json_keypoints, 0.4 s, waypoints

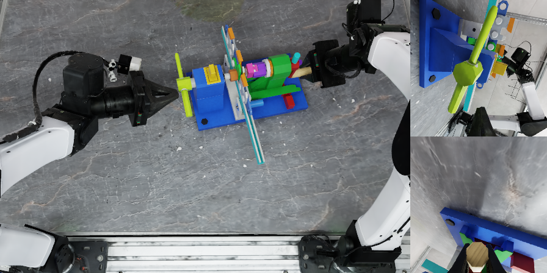R 427 -246 51, 25 41 -88, -92 -20 -35, 20. L 323 66 141, 29 -90 -33, 30 -25 92, 0. Camera 3 6 815, 32 -1 -95, -1 -100 1
{"right": {"points": [397.5, -295.9, 156.7, 445.0, -242.5, 58.3, 408.7, -250.4, 44.4]}, "left": {"points": [287.9, 173.6, 181.0, 325.9, 63.6, 150.0, 319.9, 68.5, 131.6]}}

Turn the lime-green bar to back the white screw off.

{"right": {"points": [397.5, -295.8, 156.8, 442.6, -243.0, 57.4, 411.1, -249.9, 45.4]}, "left": {"points": [333.9, 186.7, 194.8, 368.7, 76.0, 162.9, 362.7, 81.1, 144.5]}}
